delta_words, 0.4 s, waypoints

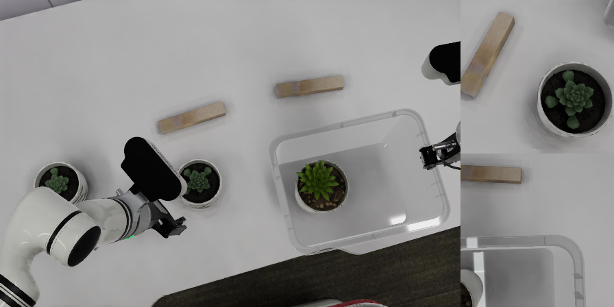R 310 821 189, 0 100 0, 98 0 22, 21. L -106 923 131, 23 95 21, 67 0 -74, 57. Camera 986, 0 97 24, 100 0 0

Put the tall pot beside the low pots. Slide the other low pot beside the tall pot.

R left 1 up 25 away 2 tipaway 0 open 1 L left 19 up 27 near 13 tipaway 0 close 1
